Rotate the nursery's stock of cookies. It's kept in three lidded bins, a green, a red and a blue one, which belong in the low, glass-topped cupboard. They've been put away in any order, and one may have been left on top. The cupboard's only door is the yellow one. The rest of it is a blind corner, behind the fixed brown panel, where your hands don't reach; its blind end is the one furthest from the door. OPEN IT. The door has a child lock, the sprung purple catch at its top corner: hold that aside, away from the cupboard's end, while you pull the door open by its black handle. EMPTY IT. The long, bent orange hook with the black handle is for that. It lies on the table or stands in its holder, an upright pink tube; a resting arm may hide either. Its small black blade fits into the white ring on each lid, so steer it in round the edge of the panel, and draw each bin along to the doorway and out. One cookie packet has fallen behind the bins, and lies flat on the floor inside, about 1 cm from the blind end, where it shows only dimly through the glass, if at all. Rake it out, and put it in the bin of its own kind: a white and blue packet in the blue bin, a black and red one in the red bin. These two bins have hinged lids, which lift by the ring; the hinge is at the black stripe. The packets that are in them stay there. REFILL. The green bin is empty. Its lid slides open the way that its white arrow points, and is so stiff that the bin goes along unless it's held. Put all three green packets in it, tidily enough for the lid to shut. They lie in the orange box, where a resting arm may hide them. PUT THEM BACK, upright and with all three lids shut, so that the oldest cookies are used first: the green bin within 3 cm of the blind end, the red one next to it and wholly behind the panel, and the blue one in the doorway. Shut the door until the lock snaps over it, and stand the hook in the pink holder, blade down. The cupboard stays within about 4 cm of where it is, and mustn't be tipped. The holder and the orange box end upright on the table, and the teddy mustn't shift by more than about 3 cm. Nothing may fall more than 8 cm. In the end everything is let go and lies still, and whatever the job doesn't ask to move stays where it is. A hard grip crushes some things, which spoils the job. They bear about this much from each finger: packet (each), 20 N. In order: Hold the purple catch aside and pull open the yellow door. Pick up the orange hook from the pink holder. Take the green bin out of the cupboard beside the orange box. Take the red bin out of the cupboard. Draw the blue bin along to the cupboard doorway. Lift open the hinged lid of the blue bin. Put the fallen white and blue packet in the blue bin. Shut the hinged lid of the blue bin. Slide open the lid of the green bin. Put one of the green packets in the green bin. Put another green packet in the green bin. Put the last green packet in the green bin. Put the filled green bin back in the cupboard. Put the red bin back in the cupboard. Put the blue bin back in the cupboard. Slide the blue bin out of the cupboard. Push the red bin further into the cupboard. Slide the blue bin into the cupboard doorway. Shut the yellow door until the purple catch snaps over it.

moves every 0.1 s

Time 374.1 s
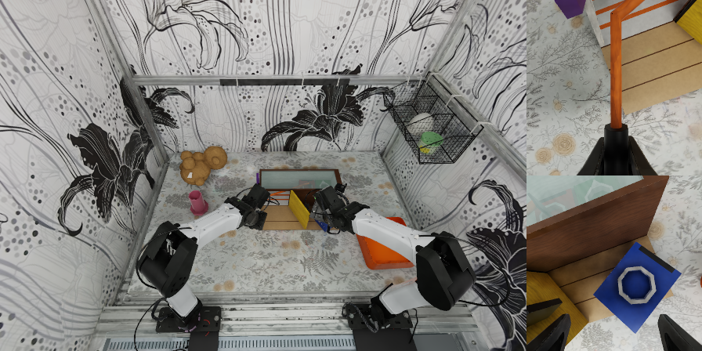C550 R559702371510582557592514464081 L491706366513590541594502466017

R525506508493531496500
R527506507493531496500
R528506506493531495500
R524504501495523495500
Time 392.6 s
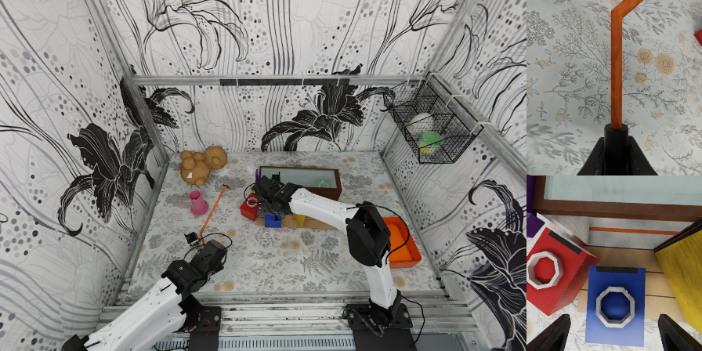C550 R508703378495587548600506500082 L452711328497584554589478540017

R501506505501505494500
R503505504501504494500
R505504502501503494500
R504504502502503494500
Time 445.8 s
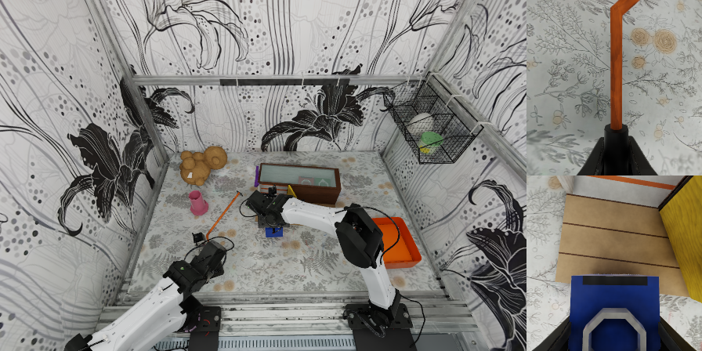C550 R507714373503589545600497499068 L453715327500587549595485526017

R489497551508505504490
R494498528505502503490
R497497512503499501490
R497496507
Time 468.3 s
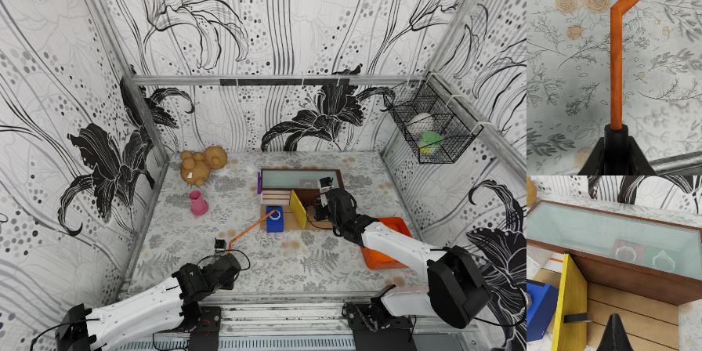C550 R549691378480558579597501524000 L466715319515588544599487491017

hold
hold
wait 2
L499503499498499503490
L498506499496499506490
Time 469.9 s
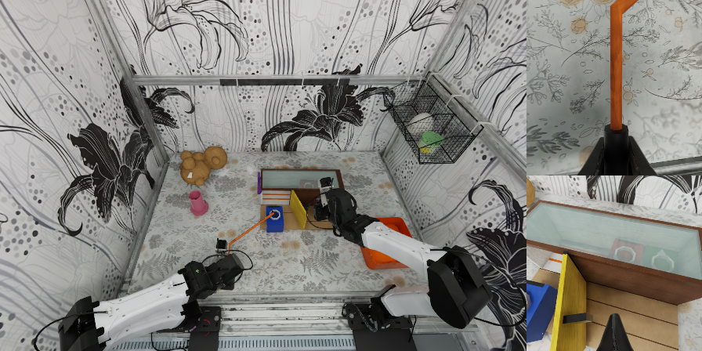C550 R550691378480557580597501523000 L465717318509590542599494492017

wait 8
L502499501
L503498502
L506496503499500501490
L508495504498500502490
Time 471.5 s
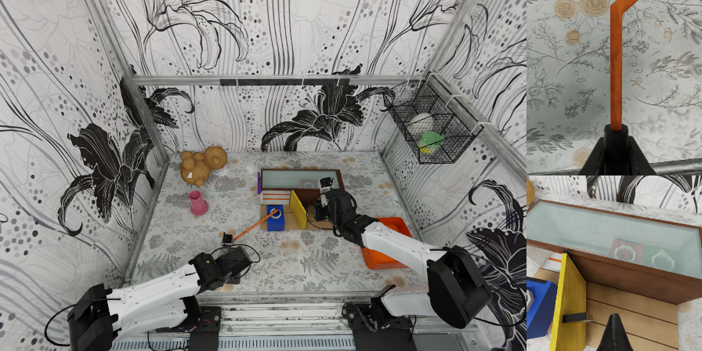C550 R550691378480557579597501523000 L469714322505592539600498493017

L509494513498496502490
L509494513498496502490
L508495513499496502490
L507496513499496502490
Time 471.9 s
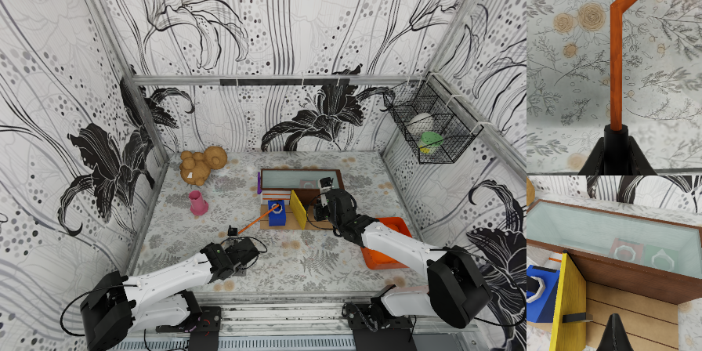C550 R550691378480557579597501523000 L473712326501593537600501497017

L506497513499496501490
L506496514499496501490
L506497515499496501490
L507497515499496501490
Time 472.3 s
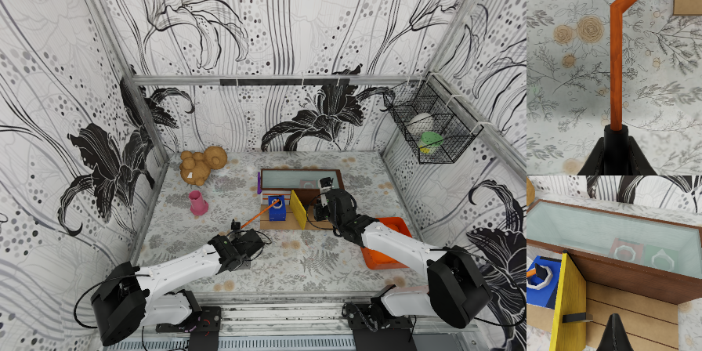C550 R550691378480557579597501523000 L475710330498593536600502500017

L507497516499496501490
L507497515499496501490
L507498516499496501490
L507498515499497501490
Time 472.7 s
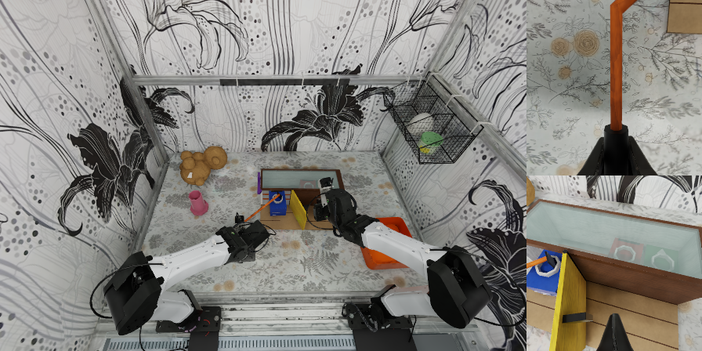C550 R550691378480557579597501523000 L478709336496593535600503504017

L506499515499496501490
L505500515499496501490
L505500516500496501490
L505500516500496501490
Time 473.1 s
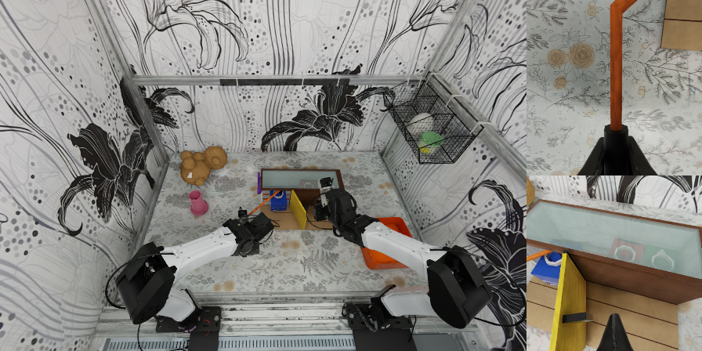C550 R550691378480557579597501523000 L481709340494594534600504507017

L505500516500496500490
L505500517500496500490
L504500516500496500490
L504501516500497500490
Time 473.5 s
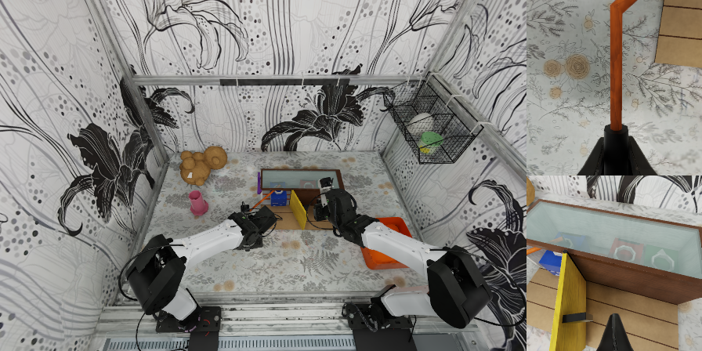C550 R550691378480557579597501523000 L483708345493594534599504510017

L504501515500497500490
L503501514500497500490
L502501511
L501501508
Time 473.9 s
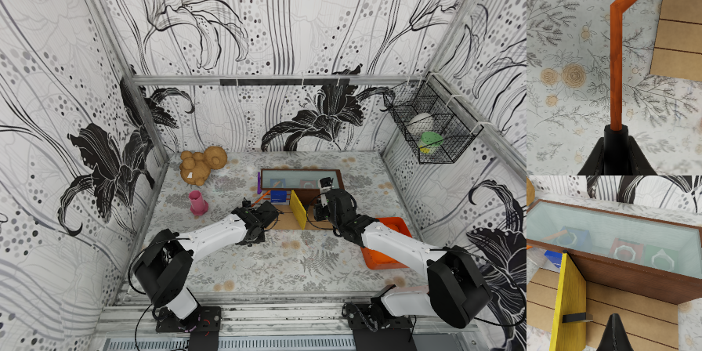C550 R550691378480557579597501523000 L485708349492594534599504513017

L499502505
L499502504
L499502503
L499502503
L498502502
L498502501
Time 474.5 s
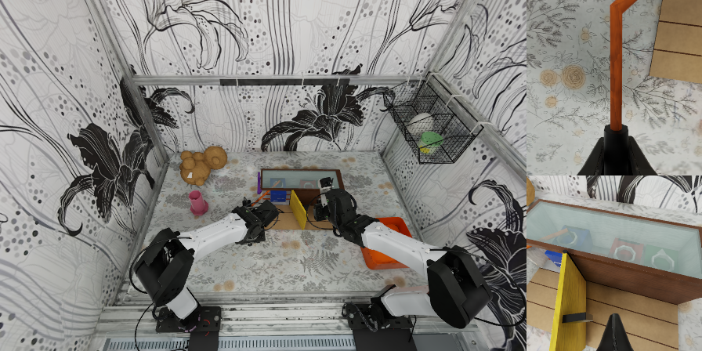C550 R550691378480557579597501523000 L485708350492594534599504513017

L496502498
L496502495
L496502495
L494502493
L493502490
L492501489500501500490
L494500491
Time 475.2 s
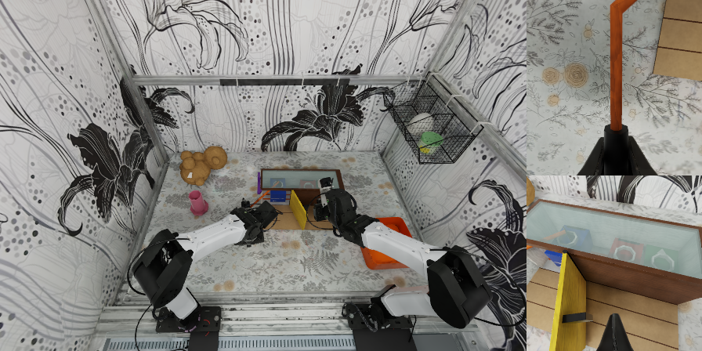C550 R550691378480557579597501523000 L484708349492594534599504513017

L495500493
L496501494
L497501494
L497501494
L497501494
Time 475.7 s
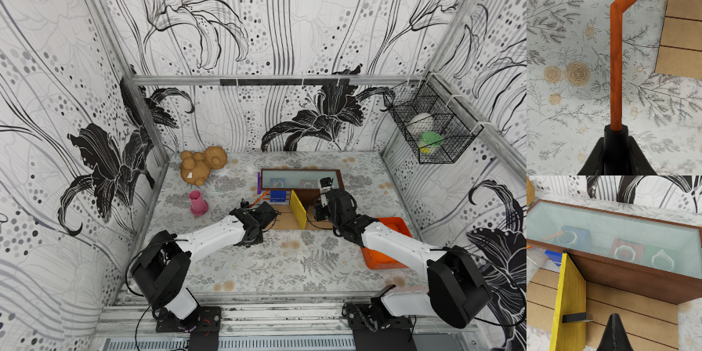C550 R550691378480557579597501523000 L483708348492594534599504513017

L497500495
L498500497
hold
hold
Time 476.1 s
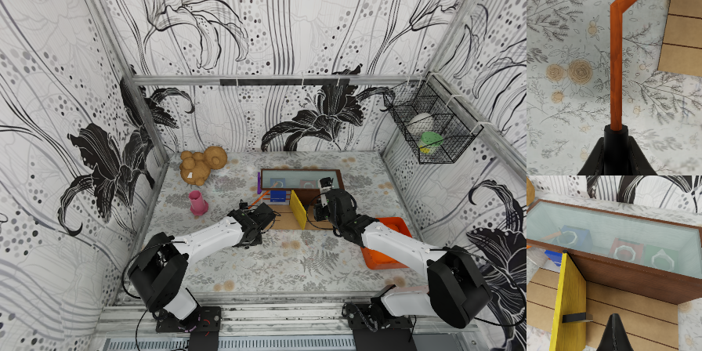C550 R550691378480557579597501523000 L482708347492594534599504513017

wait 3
L501499501
L502498501
L502495501502500499490
L502491502503500498490
L501492502503499498490
L500494502
L500498502
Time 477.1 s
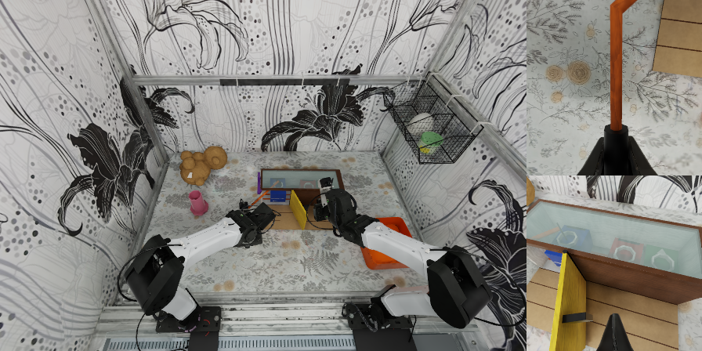C550 R550691378480557579597501523000 L483706347494593536599502512017

L500499502
L500499502
hold
L500499502
hold
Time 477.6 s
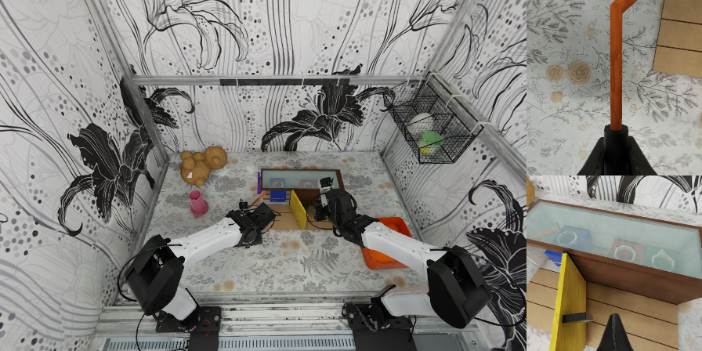C550 R550691378480557579597501523000 L483706347494593536599501513017

L499499502
hold
hold
L499499500
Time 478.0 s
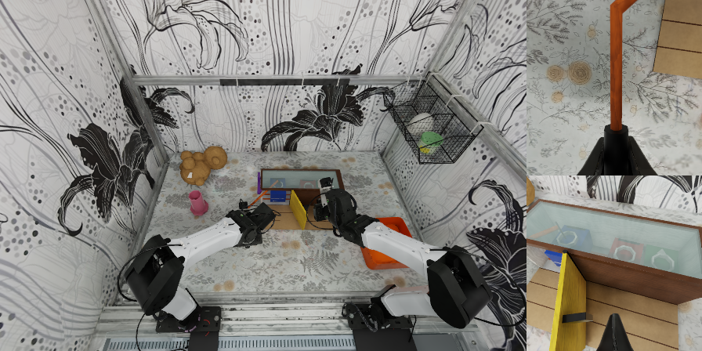C550 R550691378480557579597501523000 L483706347494593536599502513017

L499499499
L496500495500501500490
L494500491
L491501487
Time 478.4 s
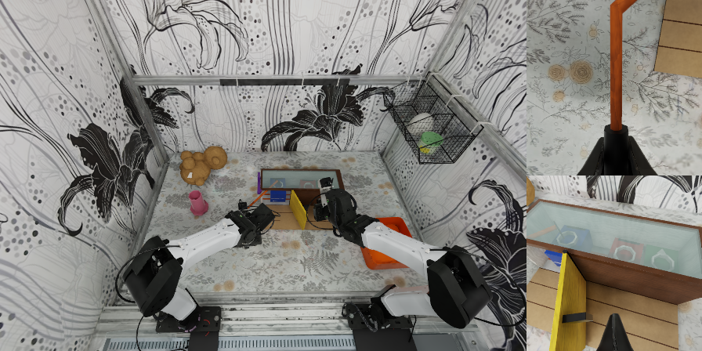C550 R550691378480557579597501523000 L482706346494593536599501513017

L490502485500502500490
L489502485
L488503485500502500490
L488504483500503500490
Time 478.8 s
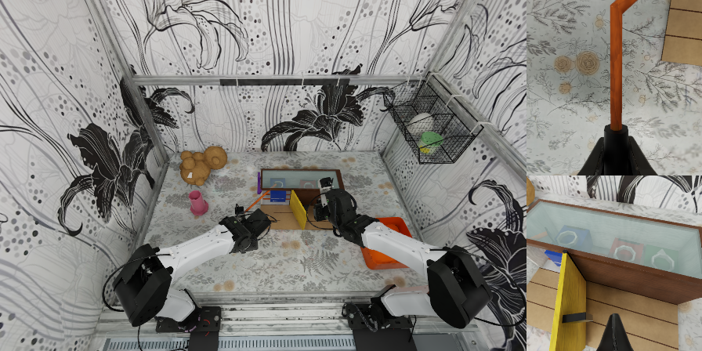C550 R550691378480557579597501523000 L479706342495593537599501512017

L488505482500503500490
L489506482500504500490
L489506484500503500490
L490506486500503500490
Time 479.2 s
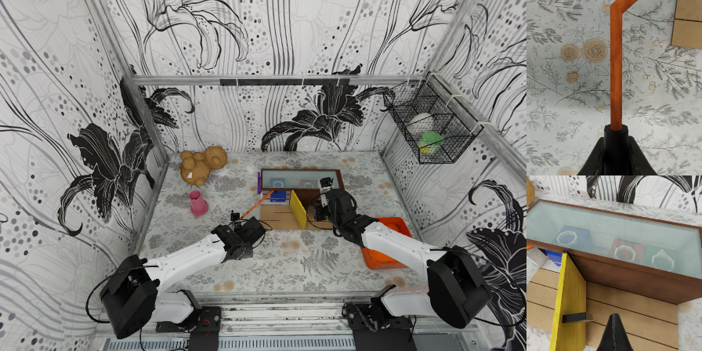C550 R550691378480557579597501523000 L476708337496593537600500509017

L492505488
L494505489500503500490
L494505490
L494505491
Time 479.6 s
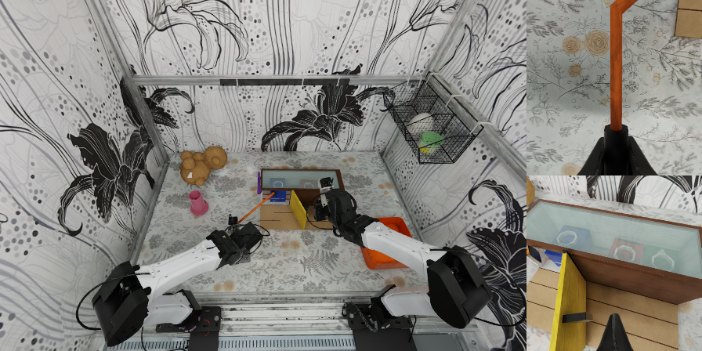C550 R550691378480557579597501523000 L474708334498593538600500507017

L493505491500502500490
L494505492
L495504494
L497503497
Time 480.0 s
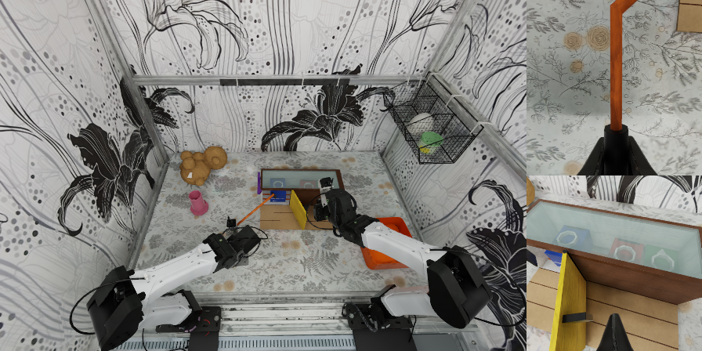C550 R550691378480557579597501523000 L473709332499592538600499506017

L497504497
L497504497
L497504497
L498502498
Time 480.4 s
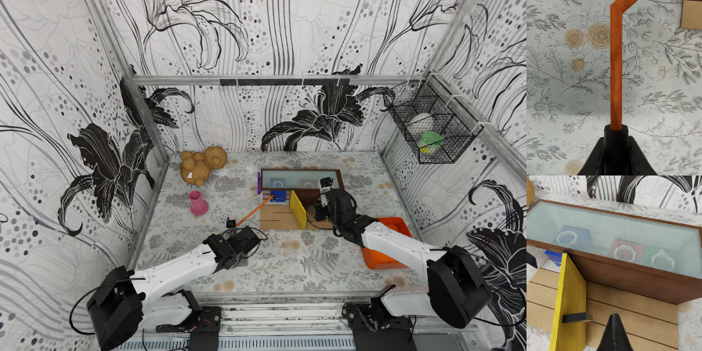C550 R550691378480558579597501523000 L473709331498593538600500506017

hold
hold
hold
hold
L497503496500502499490
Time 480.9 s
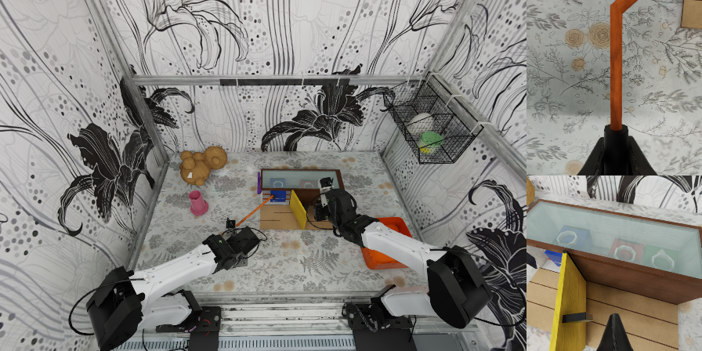C550 R550691378480558579597501523000 L472709331498592538600499506017

L494504492501502498490
L486508483504505496490
L481510477506508495490
L485508482505507496490
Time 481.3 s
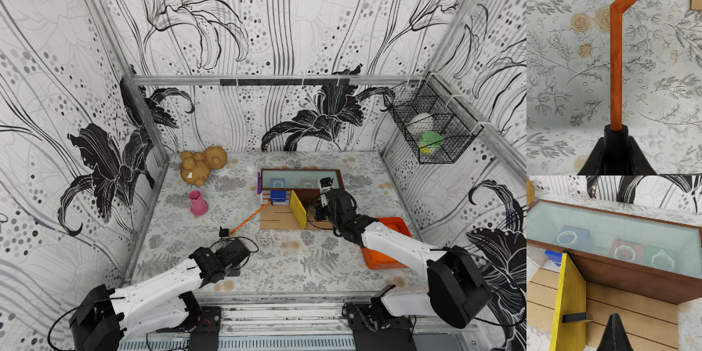C550 R550691378480558579597501523000 L467712325505591542600494501017

L490497498507510501490
L493489509508513507490
L492484517510515512490
L493479523510515513490
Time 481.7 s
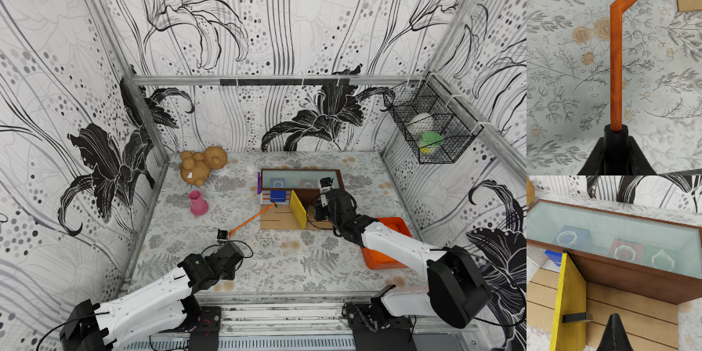C550 R550691378480558579597501523000 L465710326506588548599499489017

L494473527510514514490
L497467530511514514490
L497466530511514515490
L495467530511514517490
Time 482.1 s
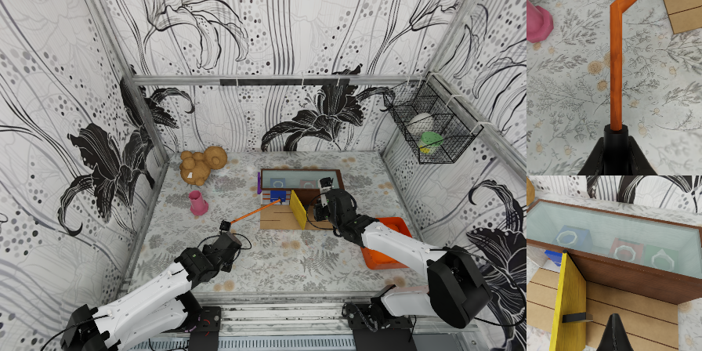C550 R550691378480558579597501523000 L462703334500583556597514478017

L492463532511514518490
L491460534511514519490
L493466528509512516490
R499500501501500500500 L492465526509511516490
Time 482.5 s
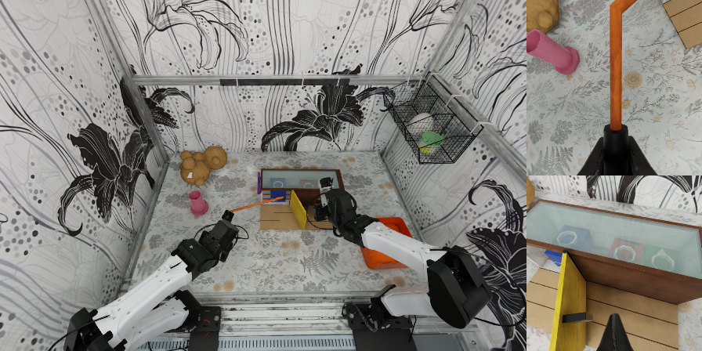C550 R550691378480558579597501523000 L459694341493578563589533470017

R498501502502500501500 L490463527509511517490
R499501503 L491464526508509514490
R499506504 L489461526508508515490
R498509504503500501500 L487459525508508516490
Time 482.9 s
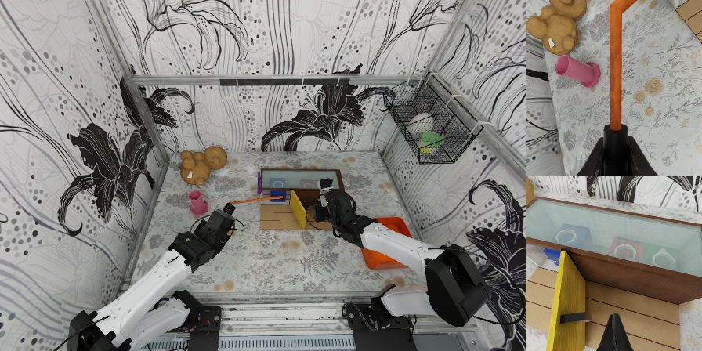C550 R550693378480557579597501523000 L454685347486572567580548465017

R497510503503500501500 L487460523508507515490
R498512503 L484459522508507516490
R498511504503500501500 L483458521507507517490
R499510504503500501500 L484459521507506516490
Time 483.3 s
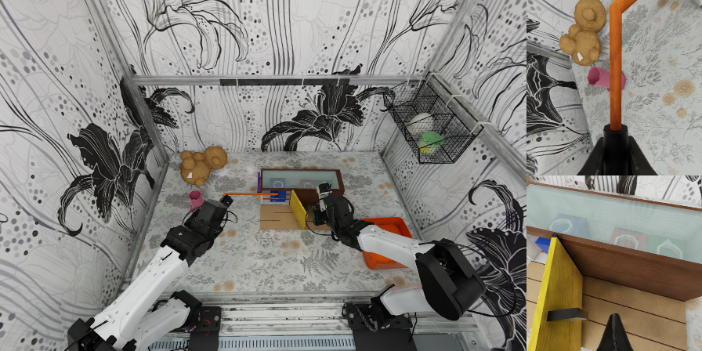C550 R550699377480558579597501524000 L448675352478566572569563464017

R499509502502500501500 L483457520507505516490
R499506502501500500500 L481456519507505517490
R499504501 L482458518507504516490
R499501502 L481455518506504517490
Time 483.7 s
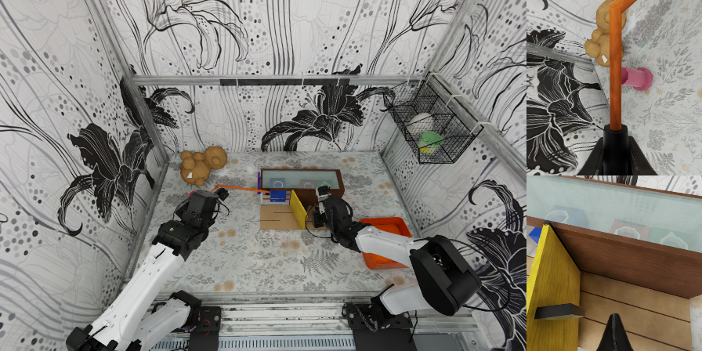C550 R550702377481559578597500524000 L442665356470559575556574464017

L480454518506504518490
R499498502 L482457517506503516490
R498498501501501501500 L481456516505502518490
R498499500501502500500 L480454516504502519490
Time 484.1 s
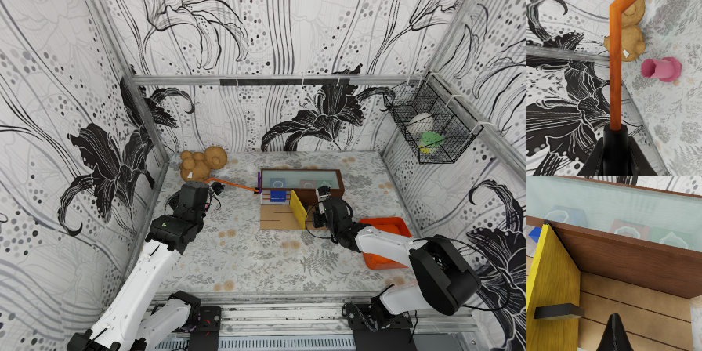C550 R550703377481559579597500524000 L435655359461552576541584464017

R497499500 L482459514505502516490
R492499497501503501500 L480457513504501517490
R488498496501503501500 L478455514503501520490
R490498497501503502500 L483460513504501515490
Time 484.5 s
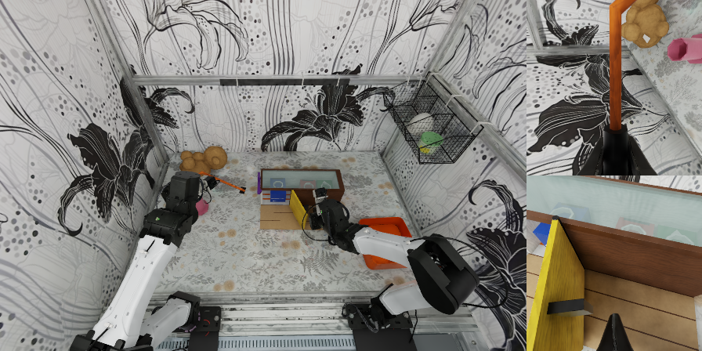C550 R547703375481559579597499524000 L428646361452545576525589462017

R489497497501504502500 L482460514503500517490
R487496496501505502500 L480459514501500519490
R480495493501506502500 L476454516499499522490
R477494492501506502500 L474452515499498524490
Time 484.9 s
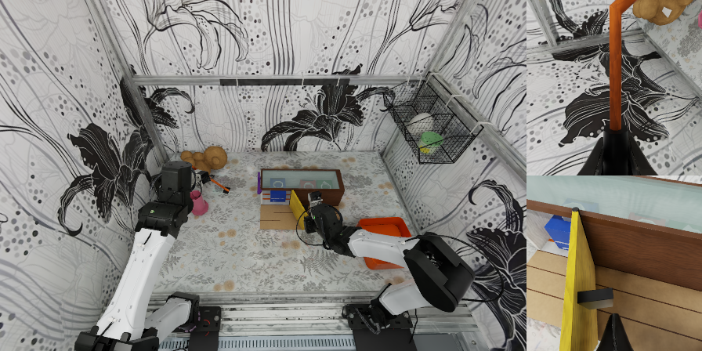C550 R542704372482559579597499523000 L421638363443538573507591458017

R476492494501507502500 L475454515497498524490
R476493495500508502500 L475456514495498524490
R476494497500508501500 L475458514496497521490
R476495498500508501500 L475461514497496518490
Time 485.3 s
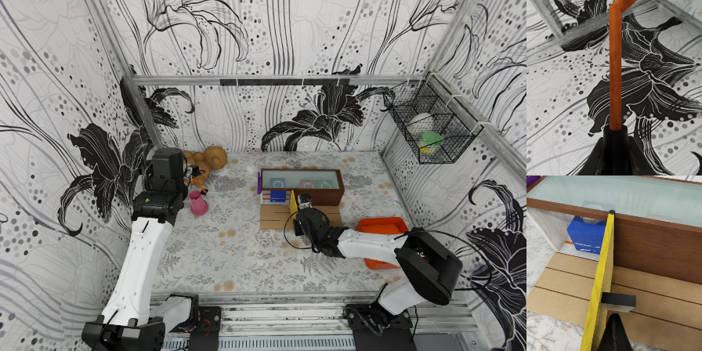C550 R532704370484558580598500520000 L413629366433531568489586450017

R475496500500509500500 L483470511500498512490
R472496502500509500500 L491477508502499507490
R470496506500509500500 L497483506504501504490
R470496509500509500500 L499484506506501502490
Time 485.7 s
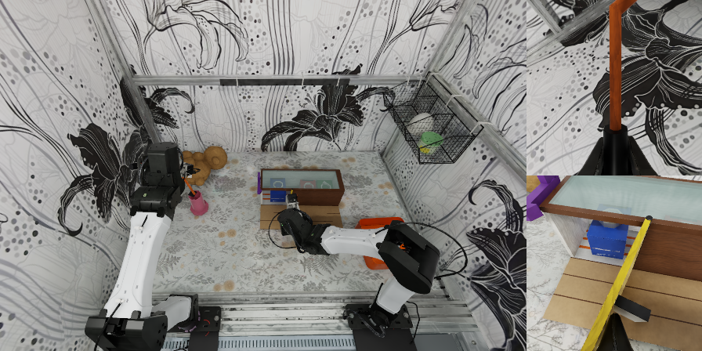C550 R521704371488558580599499516000 L410626367430528565482582446017

R471496513500509500500 L499484506507501500490
R472495516500509500500 L499485505506500500490
R474495519500508499500 L499487504505500499490
R476494521500508499500 L500491504504500499490
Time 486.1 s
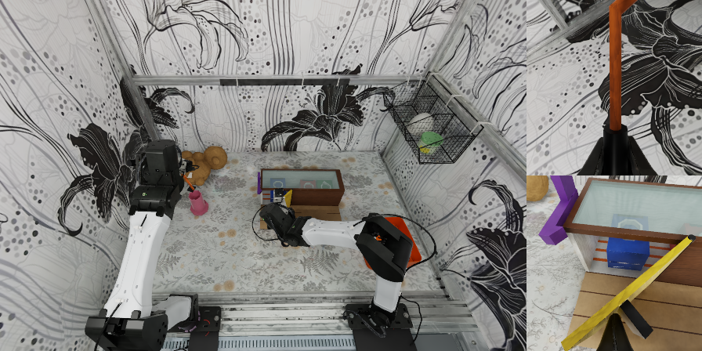C550 R510703376492558581600500510000 L410623368429525566482584449017

R481494520500507499500 L500496503
R485495518500506499500 L500500502
R491496517500506498500
R494497518500506498500
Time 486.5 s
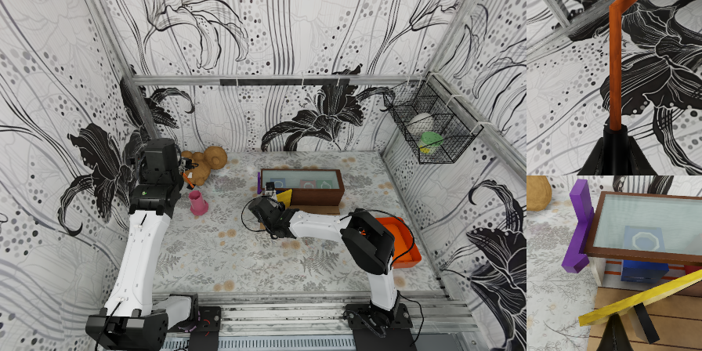C550 R503702382494558581600501506000 L410622369429524566482585450017

R496497518500506498500
R497497519500506499500
R500496520500506499500
R503497520500506499500
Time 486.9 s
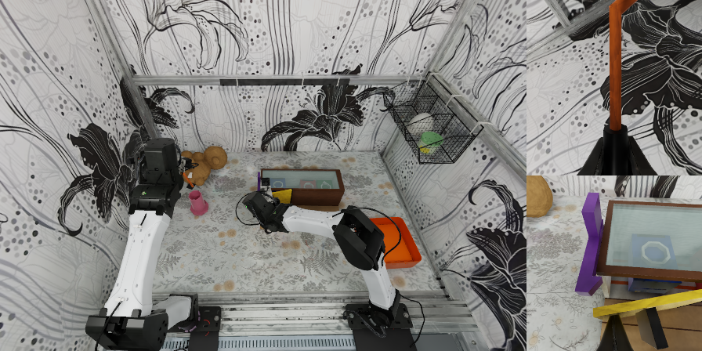C550 R500701387496558581600501504000 L410622368429524566482585450017

R504497518500505499500
R505498517500504499500
R505498516500504499500
R504499516500504498500
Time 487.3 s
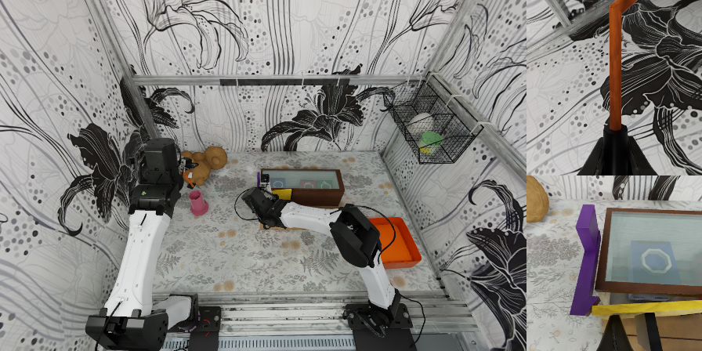C550 R499701390498558581600501502000 L410622369429524567482585450017

R504498516500504499500
R505498516500503499500
R506497516501503500500
R505497518501504500500
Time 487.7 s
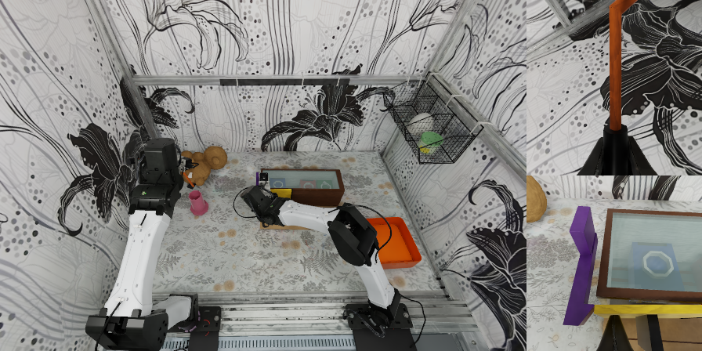C550 R499702392499559581600500502000 L410622369429524567482585451017

R505497518501504501500
R504496515501503500500
R505497513501503500500
R505497513501503501500
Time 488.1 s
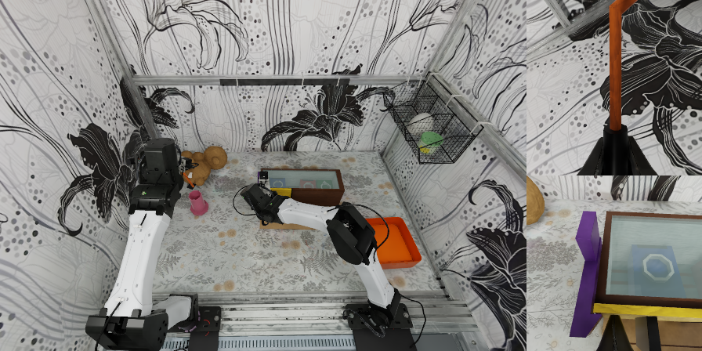C550 R499702394500559581600499501000 L410622368429524566482585450017

R505496513502503501500
R505497513502503501500
R505497512502503501500
R505497513502503501500
R505496512502503501500
